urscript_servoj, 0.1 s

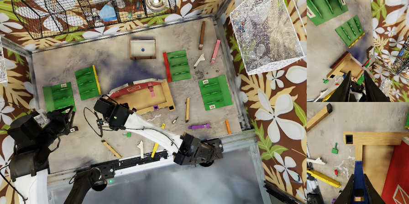R joints 52 127 120 -76 -5 -42, 268 69 123, -1 13 -99, 100 8 0, 20. L joints 3 72 66 -46 20 -69, 337 266 228, 60 -30 -74, 68 -31 67, 29. Camera 248 -70 867, 8 -2 -100, -21 -98 0
servoj([0.9040, 2.2190, 2.0873, -1.3214, -0.0874, -0.7287]) # right
rq_move(201) # right
servoj([0.0600, 1.2591, 1.1499, -0.7965, 0.3479, -1.1980]) # left
rq_move(175) # left

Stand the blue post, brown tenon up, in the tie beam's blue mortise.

servoj([0.8994, 2.2168, 2.0480, -1.2866, -0.0914, -0.7396]) # right
rq_move(255) # right
rq_move(173) # left
